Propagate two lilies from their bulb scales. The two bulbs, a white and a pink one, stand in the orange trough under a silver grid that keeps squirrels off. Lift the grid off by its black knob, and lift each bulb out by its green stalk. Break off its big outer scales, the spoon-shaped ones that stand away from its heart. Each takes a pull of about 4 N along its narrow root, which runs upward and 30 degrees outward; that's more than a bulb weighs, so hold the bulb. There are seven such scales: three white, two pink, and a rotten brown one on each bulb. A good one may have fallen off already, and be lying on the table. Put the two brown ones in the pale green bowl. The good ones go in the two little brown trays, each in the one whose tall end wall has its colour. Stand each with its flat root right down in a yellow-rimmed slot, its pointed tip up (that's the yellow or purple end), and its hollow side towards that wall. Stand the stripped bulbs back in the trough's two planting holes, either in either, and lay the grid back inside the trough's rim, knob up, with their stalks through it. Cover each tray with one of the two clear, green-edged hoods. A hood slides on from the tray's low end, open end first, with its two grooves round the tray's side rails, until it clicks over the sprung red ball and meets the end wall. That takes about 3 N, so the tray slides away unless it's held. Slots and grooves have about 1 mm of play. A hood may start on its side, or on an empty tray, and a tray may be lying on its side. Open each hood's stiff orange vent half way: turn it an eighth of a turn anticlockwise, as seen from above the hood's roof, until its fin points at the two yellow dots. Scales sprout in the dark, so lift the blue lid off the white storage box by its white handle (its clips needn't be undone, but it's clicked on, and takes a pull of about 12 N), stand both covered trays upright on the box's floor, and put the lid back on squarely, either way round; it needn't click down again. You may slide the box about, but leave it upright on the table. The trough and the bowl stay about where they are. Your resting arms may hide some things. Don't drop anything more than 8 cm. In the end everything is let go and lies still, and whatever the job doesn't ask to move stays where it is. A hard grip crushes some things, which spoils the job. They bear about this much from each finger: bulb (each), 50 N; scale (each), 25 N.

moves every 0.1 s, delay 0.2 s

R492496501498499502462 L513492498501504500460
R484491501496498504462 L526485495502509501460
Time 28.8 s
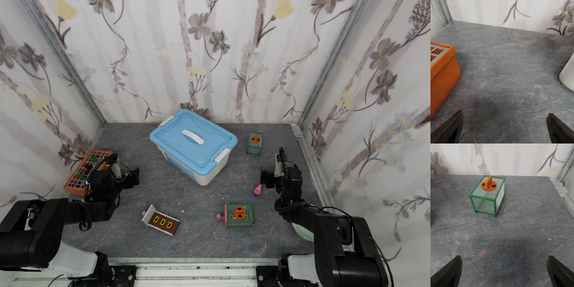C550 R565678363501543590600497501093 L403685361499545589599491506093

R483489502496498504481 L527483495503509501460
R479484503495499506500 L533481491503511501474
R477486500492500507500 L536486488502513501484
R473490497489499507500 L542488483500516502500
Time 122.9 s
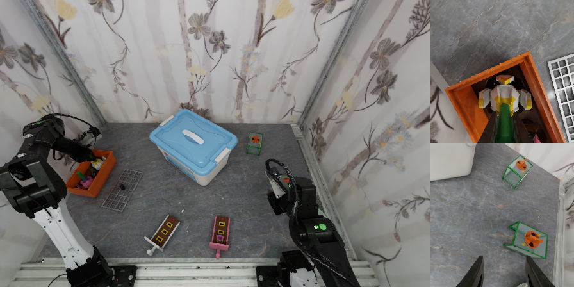C550 R557661331495563577588466533045 L363678373518595524583498445018

L500500499500500500490
L500500499500500500494
L500500499500500500495
L500500500500500500495
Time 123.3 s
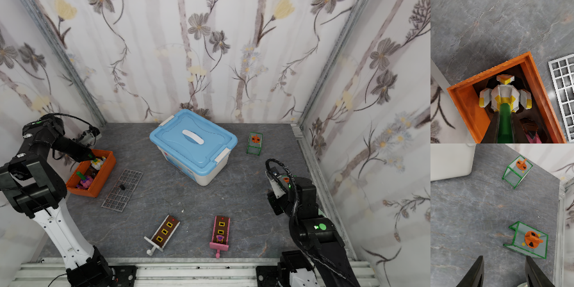C550 R557661331495563577588466533045 L362678373518595524583498445014

hold
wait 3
L501487498503500501490
L501475497505500503490
L502463496508500504490
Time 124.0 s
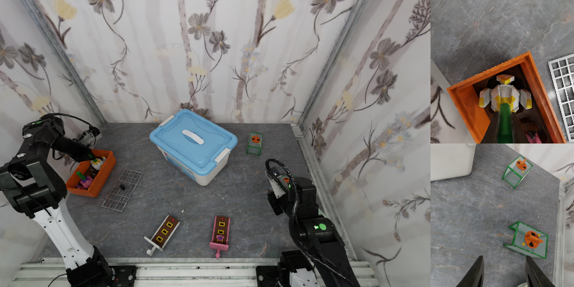C550 R557661331495563577588466533045 L362678373518595524583498445014

L502451496511500505490
L503445496512500506490
L503446496512500506490
L505452495511501505490
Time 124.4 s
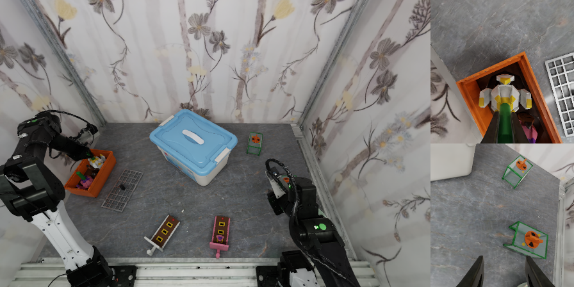C550 R557661331495563577588466533045 L363670372515595529583504445014

L506456495510501505490
R494500499497500505500 L519464493508504504490
R488501498494500509500 L531469490506507504490
R485500497493500511500 L538475490504509503490
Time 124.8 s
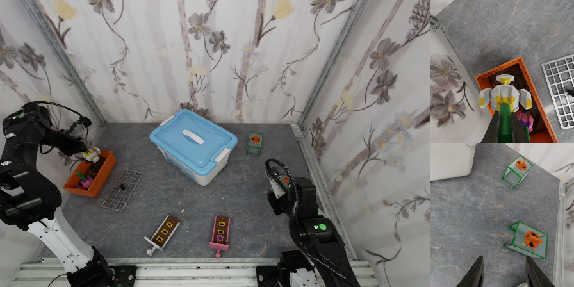C550 R557661331495563577588466533045 L364656370510592538583514445014

R482497497491501513500 L541478489504510503490
R478496496490501515500 L540481486503510503490
R477496494489501516500 L540483483503511503490
R482497494491501513500 L527484488503508503490
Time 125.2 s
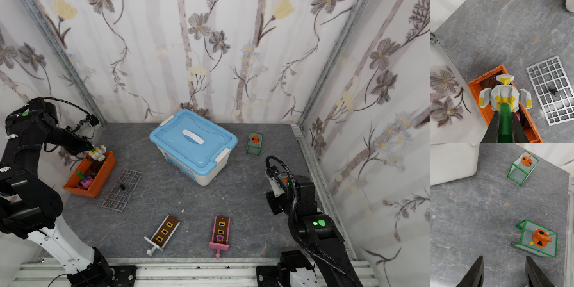C550 R554662331491567573591475534045 L376652368512592538577515439014

R483498493490501512500 L527485488504509503490
R481498492489502513500 L530488486503509503490
R478497492488502514500 L537489482503511503490
R482496493491501511500 L530488487504509503490
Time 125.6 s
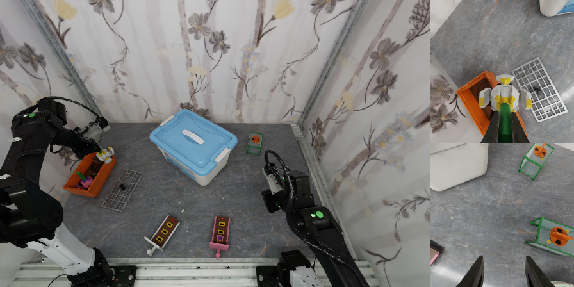C550 R550663330484573566593489534045 L386649364514592536571516432014

R483497492490502511500 L530488488504510503490
R482497491488502512500 L530491488504511503490
R479496490486503513500 L536495486503513504490
R483496492489502510500 L530495489503511503490
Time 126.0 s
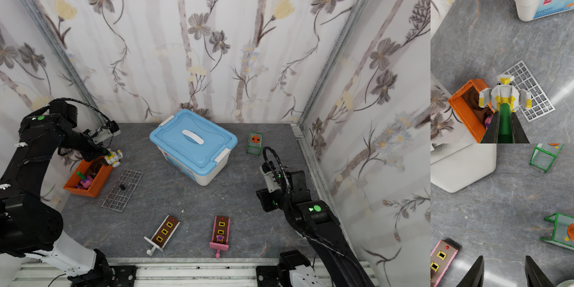C550 R545663328478577560595501533045 L397648359516592535563517425014

R483497490488503510500 L530494491504511503490
R483497489487503510500 L531496491504512503490
R480496489485503511500 L537498489503514503490
R484496490488502509500 L530497493504511502490
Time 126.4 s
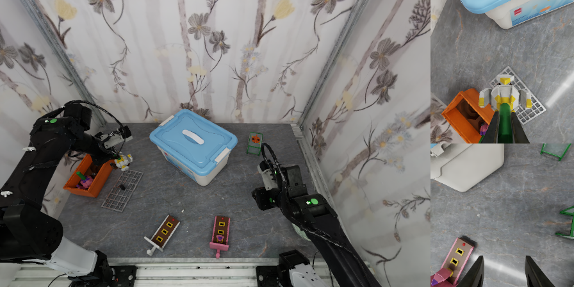C550 R541663327473581552595513529045 L408648356518593531553517417014

R484496489488503509500 L529496494505511502490
R483496487486504509500 L530498493505512503490
R480495487484504510500 L536499492506514503490
R480495486482505510500 L543499489506517502490
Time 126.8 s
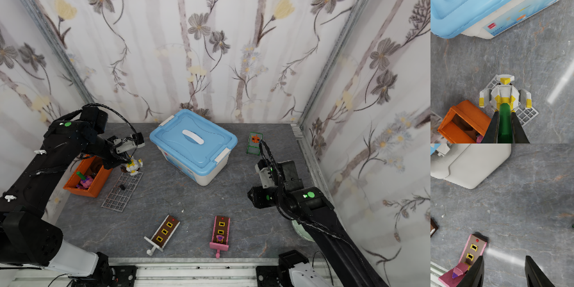C550 R536662324468584544594524524045 L419650352520594527541517411014

R481496484481506509500 L541499488506517502490
R481496483481506509500 L538498488507516502490
R481495483481506508500 L538499487507516502490
R481495482480506508500 L537499485507516502490
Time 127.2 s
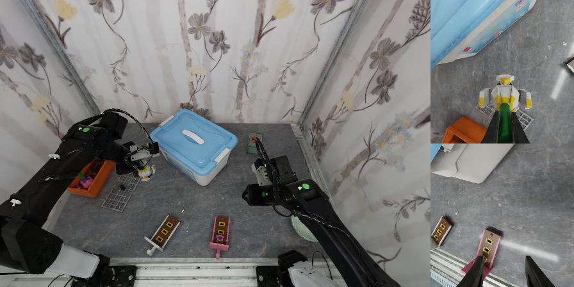C550 R531662322463587533593534515045 L433652347522595523524517404014

R482495482480506507500 L536499485507516502490
R482495482480506507500 L535499483507516501490
R483495481479507506500 L534500481507516501490
R483494481479507505500 L532500480507515500490
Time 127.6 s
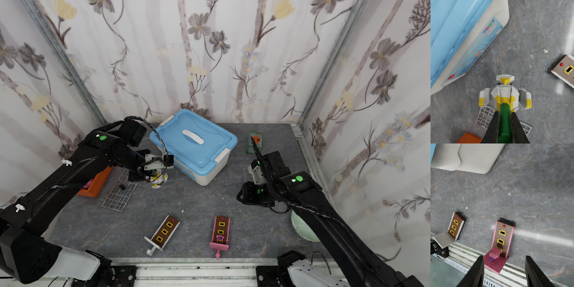C550 R526661319459589521591541503045 L446654341523595519505519402014

R483493481479507505500 L531499478507516500490
R483493480478507504500 L531499477507516500490
R484494480479507503500 L529499478507515500490
R483494482478507502500 L528500475507516499490
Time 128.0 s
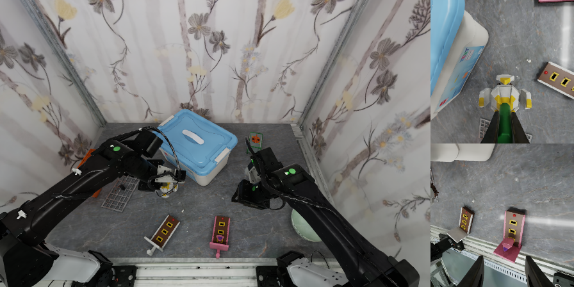C550 R521660315456589509589545490045 L457656332524596516487520403014

R481495483478507502500 L527501474507516499490
R481495486478507502500 L525500475507515499490
R478497488478508501500 L525500473507516499490
R475498490477508500500 L524500472507516498490
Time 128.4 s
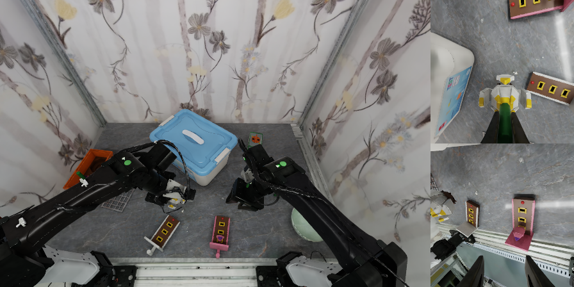C550 R516658312454589496587544476045 L466658322525596513469521407014

R475499491479507499500 L521500474507515498490
R469503493477508498500 L518500476506514498490
R466506494477509497500 L516499479506512497490
R468506495479508497500 L513498483506510497490
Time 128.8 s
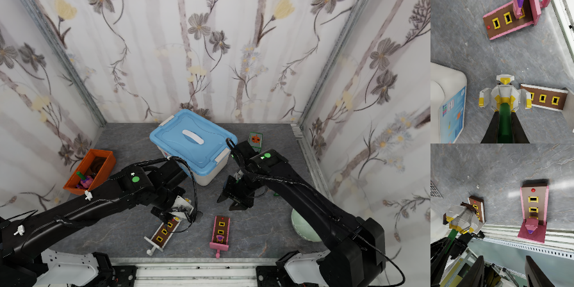C550 R508659312454587484585538463045 L474660312525596511453522415014

R472507495481507497500 L510497488505508497490
R476505496484507497500 L509496494505505496490
R477504496486505497500 L507496497505504496490
R480505495487504497500 L506496497504504496490
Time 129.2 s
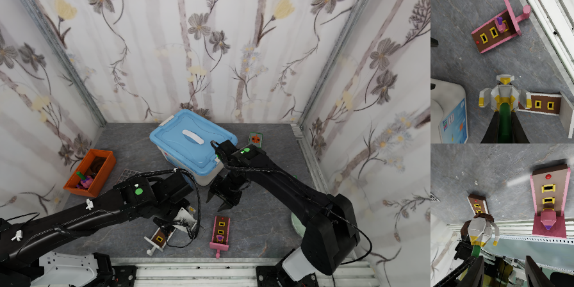C550 R499662312455585472583528452045 L477661305525596510444523421014

R484504494489503498500 L506495498504503496490
R488503493490503498500 L506495498504503496490
R490502493491502498500 L506496497504503496490
R490502493492502498500 L506496496504503497490
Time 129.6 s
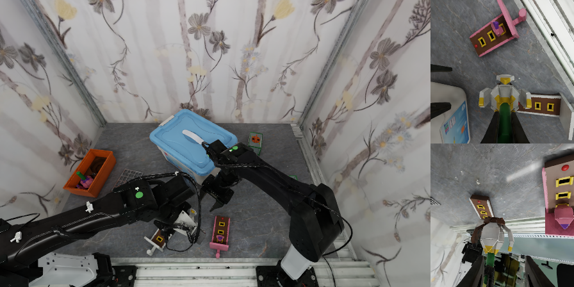C550 R492665313455583467581522446045 L478661303525596510441524423014

R490503493492502498500 L506496497504503497490
R490503493492502498500 L507496497503503496490
R491502494492501498500 L506496498503503496490
R493501494494500498500 L505496500503502496490
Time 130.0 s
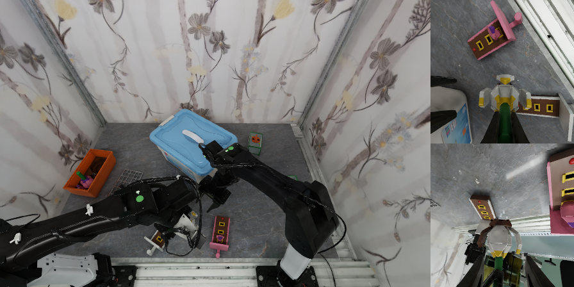C550 R490666313455582465580520444045 L479662301525596510439524425014

R496500493494500498500 L505496500503502496490
R498499492495500498500 L505495501503501496490
R498499493495500499500 L505495502503501496490
R498499493495499499500 L504494502503501496490
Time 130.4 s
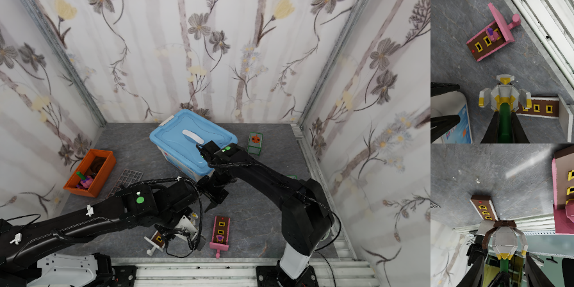C550 R489666313456582464580518442045 L479662301525596510438524425014

R499500493495499499500 L504495502503501496490
R501500494496500498500 L503497501502501498490
R502500496 L502499501
R501500498
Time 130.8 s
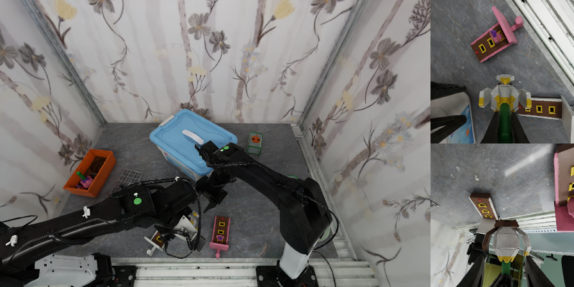C550 R488666312456581462580516442045 L480661301528595512438527426014

hold
hold
hold
hold
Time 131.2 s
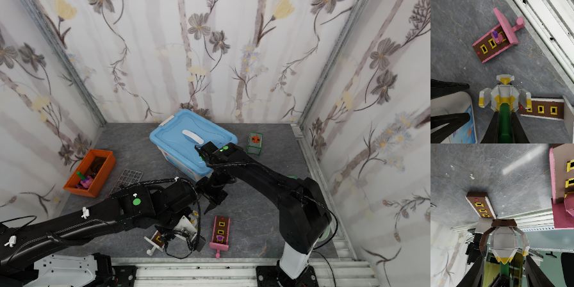C550 R488666311457581460580514442045 L480660301529595513438528427014

R497506498
R494510495
R492514494501499501500
R494516494
R496515496
R496513498
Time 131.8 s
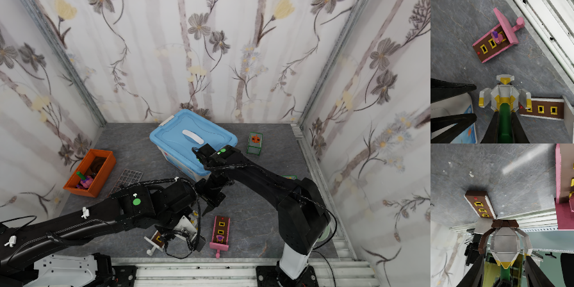C550 R486668309457581460581514443045 L480660301529595513438528427014

R496512497
R497511498
R498511497
R498511497
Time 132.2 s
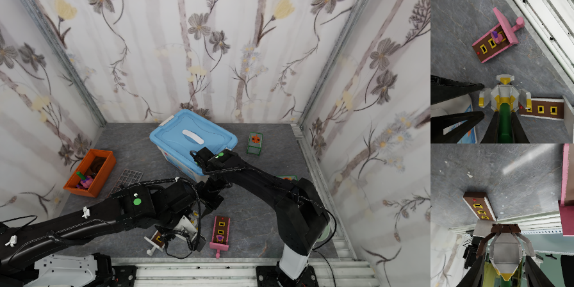C550 R485670308457581460581515443045 L480661301528595512438528427014

R499510497500501499495
R500508498500501499495
R501507499500501499495
R502507500
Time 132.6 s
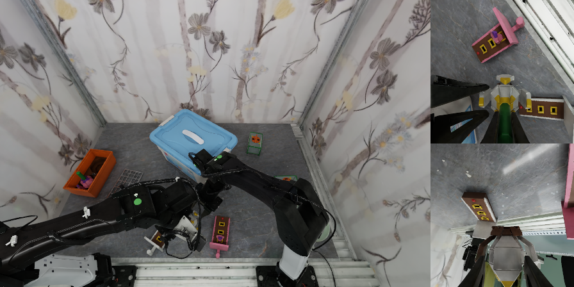C550 R484671308456581460580515442042 L480661301528595512438528427014

R503507500
R503506500
R502504500
R501502501
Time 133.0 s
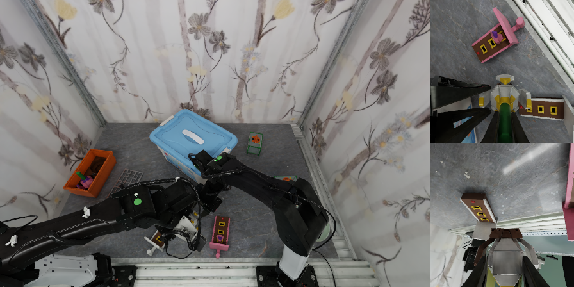C550 R484672307456581460580515442038 L480661301528595512438528427014

R501501501501500500495
R501500501501500500495
R501500501501500500495
hold
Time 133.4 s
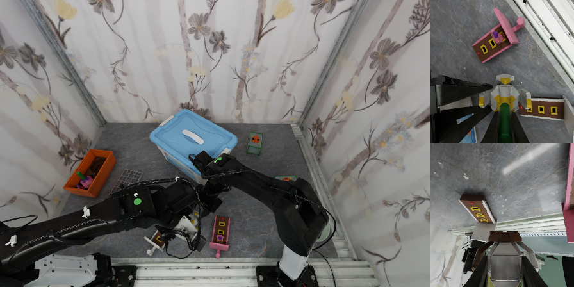C550 R484673307456581460580515442034 L480661301529595513438528427014

hold
hold
hold
hold
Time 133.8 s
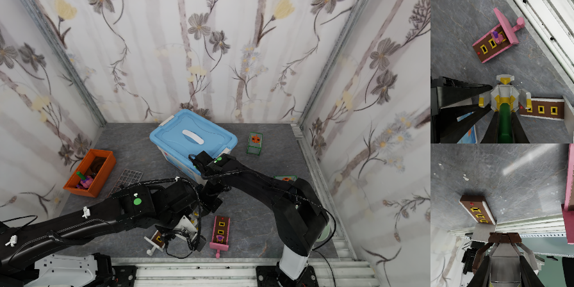C550 R484673307457581461580515442032 L480661301529595513438528427014

R500499500500500500495
R500499500500500500495
R500499500500500500494
hold
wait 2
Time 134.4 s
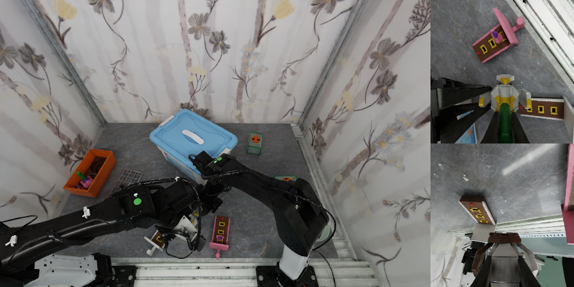C550 R484673307457581461580515442027 L480661301528595512438528427014

R500499500500500500507
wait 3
R502494501
R503489502
R505485502
R505481502
R506479502 L498503499
R505476502 L497504498
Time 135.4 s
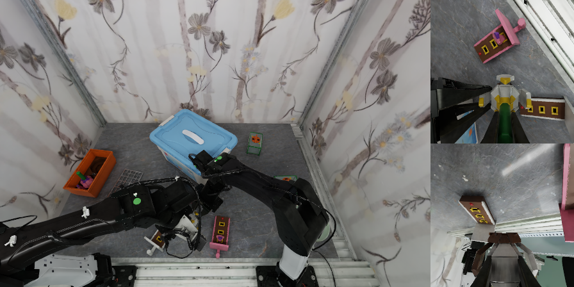C550 R485673308458582461580513442027 L481660301529595513438529427014

R503478501500499503500 L495505497
R500479499500499505500 L493506497498500503490
R497481498499499506500 L491507496498500504490
R496482498499499506500 L491507496498500504490
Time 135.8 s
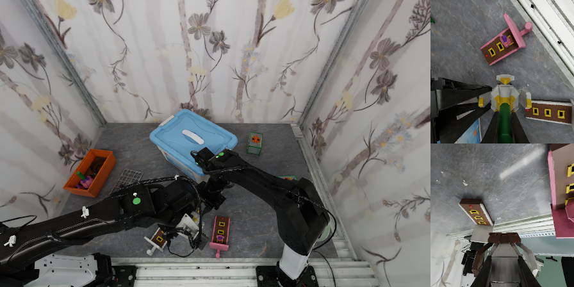C550 R487671309461583462580511442027 L483658302533593515439533428014

R496482498499499506500 L492507495498500504490
R496482498499499506500 L492507496498499504490
R496483498500499505500 L492506496498499503490
R499493500 L503497502
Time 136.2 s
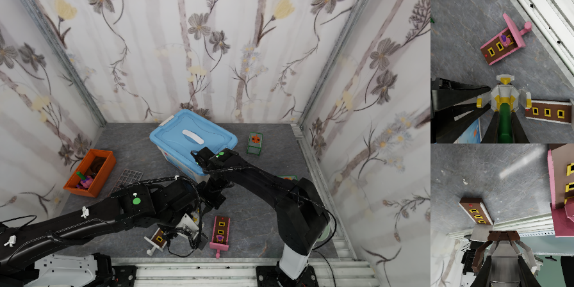C550 R487669309460582461581512442027 L481660301530595513438530427014

L513490507503499493490
R500505501 L515489507503500492490
R500506501 L514490506503500493490
R500506501 L512491505503500494490
